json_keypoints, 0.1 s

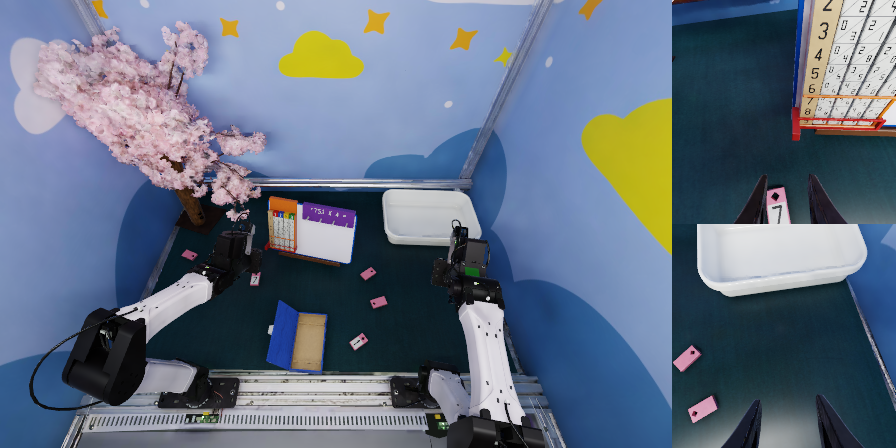R 267 -362 206, 64 -16 -76, -22 -97 2, 38. L 372 201 124, 75 -14 -65, -19 -98 -1, 29. Camera -135 -51 894, 63 -1 -78, 0 -100 1
{"right": {"points": [190.7, -342.8, 296.4, 273.4, -333.7, 205.3, 260.5, -389.9, 206.2]}, "left": {"points": [282.6, 217.9, 201.5, 367.6, 176.9, 123.4, 377.1, 225.0, 123.9]}}

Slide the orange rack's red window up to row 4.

{"right": {"points": [187.6, -341.1, 302.5, 270.9, -328.4, 212.1, 258.8, -385.8, 212.1]}, "left": {"points": [286.7, 214.8, 198.7, 370.7, 170.2, 121.6, 381.8, 217.9, 121.6]}}
